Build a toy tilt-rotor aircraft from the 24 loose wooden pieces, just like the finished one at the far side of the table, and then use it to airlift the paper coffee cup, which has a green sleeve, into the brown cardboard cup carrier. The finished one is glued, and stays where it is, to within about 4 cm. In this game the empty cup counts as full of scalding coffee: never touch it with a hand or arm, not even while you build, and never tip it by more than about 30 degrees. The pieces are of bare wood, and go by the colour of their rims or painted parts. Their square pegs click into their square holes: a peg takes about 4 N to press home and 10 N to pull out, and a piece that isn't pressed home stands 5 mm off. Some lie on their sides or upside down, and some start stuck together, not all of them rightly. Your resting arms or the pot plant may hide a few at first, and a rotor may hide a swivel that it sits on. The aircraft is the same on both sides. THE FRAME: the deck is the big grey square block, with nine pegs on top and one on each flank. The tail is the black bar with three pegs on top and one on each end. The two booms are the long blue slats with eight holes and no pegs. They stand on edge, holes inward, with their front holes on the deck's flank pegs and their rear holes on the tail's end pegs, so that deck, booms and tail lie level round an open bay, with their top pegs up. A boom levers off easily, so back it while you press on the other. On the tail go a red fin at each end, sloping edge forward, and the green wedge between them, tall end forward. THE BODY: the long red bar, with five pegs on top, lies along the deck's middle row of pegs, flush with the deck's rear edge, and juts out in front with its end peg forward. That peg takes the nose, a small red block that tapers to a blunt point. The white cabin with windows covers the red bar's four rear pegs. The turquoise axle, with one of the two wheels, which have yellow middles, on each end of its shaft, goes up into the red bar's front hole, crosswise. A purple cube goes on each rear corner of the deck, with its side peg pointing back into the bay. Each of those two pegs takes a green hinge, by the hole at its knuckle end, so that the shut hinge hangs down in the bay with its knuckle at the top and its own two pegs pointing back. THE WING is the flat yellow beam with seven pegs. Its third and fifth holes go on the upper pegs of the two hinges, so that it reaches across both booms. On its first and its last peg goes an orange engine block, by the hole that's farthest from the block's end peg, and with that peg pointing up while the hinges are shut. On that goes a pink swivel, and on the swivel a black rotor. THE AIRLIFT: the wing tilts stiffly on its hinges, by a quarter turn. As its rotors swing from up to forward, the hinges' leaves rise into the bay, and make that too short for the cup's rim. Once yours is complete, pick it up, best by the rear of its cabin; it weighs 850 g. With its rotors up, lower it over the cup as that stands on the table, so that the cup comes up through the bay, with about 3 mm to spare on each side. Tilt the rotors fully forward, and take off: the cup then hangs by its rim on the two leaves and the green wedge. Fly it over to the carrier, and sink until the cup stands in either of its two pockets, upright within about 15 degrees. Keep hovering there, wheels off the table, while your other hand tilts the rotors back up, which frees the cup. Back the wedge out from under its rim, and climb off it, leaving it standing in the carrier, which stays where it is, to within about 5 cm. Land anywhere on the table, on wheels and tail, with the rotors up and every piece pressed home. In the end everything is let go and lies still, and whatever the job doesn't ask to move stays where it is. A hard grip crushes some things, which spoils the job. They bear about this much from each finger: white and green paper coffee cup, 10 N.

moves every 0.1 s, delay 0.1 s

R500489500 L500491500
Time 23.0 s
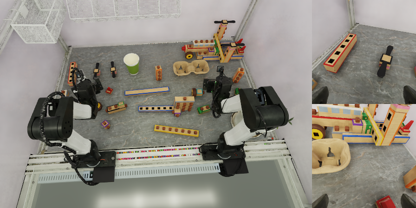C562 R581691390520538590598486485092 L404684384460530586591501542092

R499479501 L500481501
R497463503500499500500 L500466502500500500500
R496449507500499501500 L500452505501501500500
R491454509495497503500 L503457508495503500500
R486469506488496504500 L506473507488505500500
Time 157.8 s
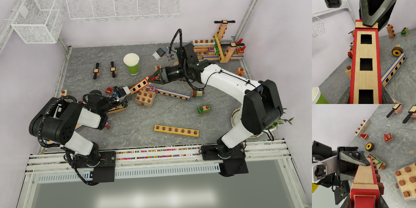C562 R492656363410543502534568565030 L476668360585499553549541423032

R500506497508495501490 L480502522484486490490
R499507497508496501490 L480502522484486490490
R499506497508496501490 L480502522484486490490
R499507497508496501490 L480502522484486490490
R499506497508496501490 L480502522484486490490
R499506497508496501490 L480502521484487490490
R499507497508496501490 L479502522484486490490
R499507497508495501490 L480502522484486490490
R499506497508495501490 L480502521484486490490
R499507497508495501490 L480502521484487490490
R501505497507498501490 L480501522484486490490
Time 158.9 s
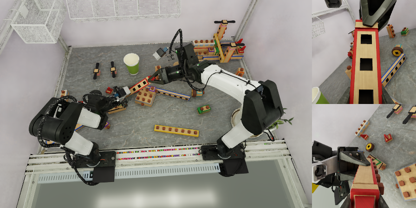C562 R492656363409542503534568565031 L476668360585499553548542423032

R503503497505500501490 L480502522484486490490
R505505495508499502490 L480502522484486490490
R506507494510499502490 L479502522484486490490
R506508495510498502490 L478502523483486491490
R503508496510498501490 L477502524483485490490
R501508498509497500490 L477502525482484490490
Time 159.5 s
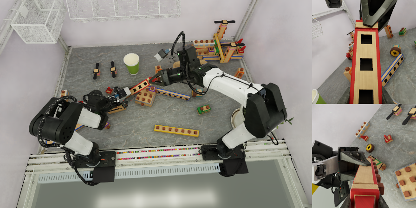C562 R493656362409541505534568565031 L477668360586499551547543423032

R501508498508497500490 L477502525482484490490
R501508498508497500490 L477502525482484490490
R501508498508497500490 L476501525482484490490
R501508498508497500490 L476502525482484490490
R501508498508497500490 L477502525482484489490
R501508498508497500490 L477501525482484489490
R501508498508497500490 L477502525482484490490
R501508498508497500490 L476501525482484490490
R502506498506498500490 L477502525482484490490
R504504497505499500490 L477501525482484490490
R505505495507499500490 L477502525482484489490
R507507493509499500490 L477502525482484490490
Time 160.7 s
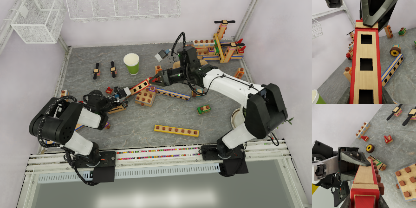C562 R493656361409540506534568565031 L477668359586499551546543423032

R507508494510498500490 L476502526482484490490
R504508495510498500490 L475502527482483490490
R502509497509497500490 L474502528481482489490
R502509497509497499490 L474502528481482489490
R502509497508497499490 L474502528481482489490
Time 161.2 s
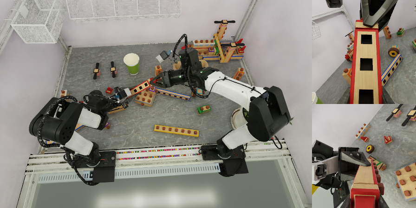C562 R494656360408539507534567566031 L478668359587499550545544422032

R502508498508497499490 L474502528481482489490
R502509498508497499490 L474502529481482489490
R502509497508497499490 L474502529481482489490
R502509497508497499490 L474502528481482489490
R502509498508497499490 L474502528481482489490
R502509497508497499490 L474502528481482489490
R503509495509498499490 L474502528481482489490
R504509492509498499490 L474502528481482489490
R503510493509498499490 L474502529481482489490
R502511494509498499490 L473502530480481489490
R501511495508497499490 L473503530479481489490
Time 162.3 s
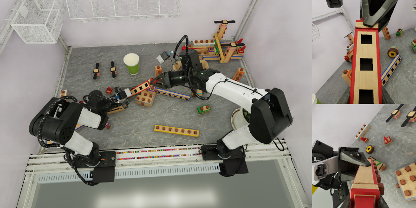C562 R494656360408538509535567566031 L478668358588499548544545422032

R501512496508497498490 L473503530479481489490
R500512496508497498490 L473503531479480489490
R500512496508497498490 L473503531479480489490
R500512497508497498490 L473503531479480489490
R500513498508497498490 L473503531479480489490
R500513498508497498490 L473503531479480489490
R499514498508497498490 L473503531479480489490
R499514498508498498490 L473503531479480489490
R499514498508498498490 L473503531479480489490
R498514498508498498490 L473503531479480489490
R498515498508497498490 L473503531479480489490
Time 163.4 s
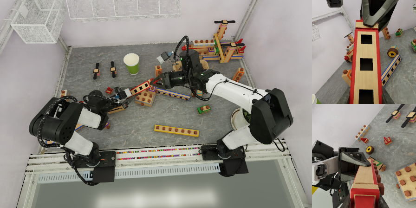C562 R494656360408538510534566566031 L478668358588499548544545422032

R497515498508497498490 L473503531479480489490
R497515498508497498490 L473503531479481489490
R496515498508497498490 L473503531479481489490
R496516498508497498490 L473503530479481489490
R496516498507497498490 L473503530479481489490
R496516498507497498490 L473503530479481489490
R496516497507497498490 L473503530479481489490
R496516497507497498490 L473503530479481489490
R497516497507497498490 L473503530479481489490
R497516497507497498490 L473503530479481489490
R497516497507497498490 L474503530479481489490
R497516497507497497490 L474503530479481489490
R499507499504499499490 L474503530479481489490
R502498500500500500490 L474503530479481489490
R504501497503499499490 L474503530479481489490
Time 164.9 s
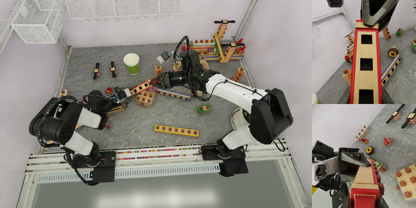C562 R494656360408538510535567566031 L478668358588499548544545422032

R505504494505498499490 L474503530480481489490
R505507491507497498490 L473503531480480490490
R506509490508497498490 L473504531480480490490
R507509491508497498490 L473505531480480490490
R507510492507496498490 L473506532479480490490
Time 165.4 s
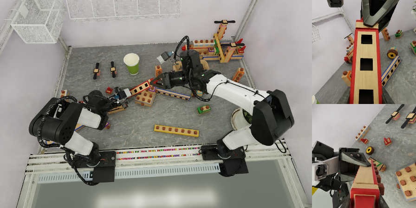C562 R494655359408538511535566566031 L479667358588498547543545422032

R505511493507496498490 L472506533479479490490
R503512493507496498490 L471506533479479490490
R502513493507496498490 L471506533479479490490
R501513493507496498490 L471506533479479490490
R501513493507496498490 L471506533478479490490
